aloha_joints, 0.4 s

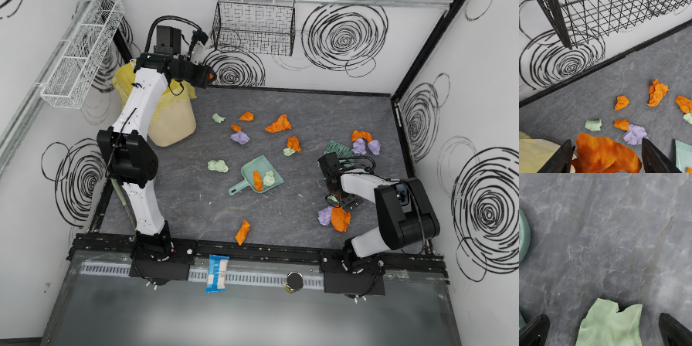R joints 20 84 34 -31 29 77, 241 -305 26, 28 -41 -87, -85 -52 -3, 92. L joints -5 112 116 -49 19 16, 514 197 299, 64 -40 -65, -51 -86 2, 55. Camera -198 -13 945, 48 2 -88, 6 -100 1
[-0.094, 1.947, 2.025, -0.850, 0.331, 0.286, 0.59, 0.344, 1.471, 0.590, -0.550, 0.506, 1.335, 0.99]

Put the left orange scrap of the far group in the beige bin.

[0.169, 1.841, 2.036, -0.830, 0.319, 0.253, 0.16, 0.348, 1.523, 0.576, -0.507, 0.502, 1.330, 0.99]
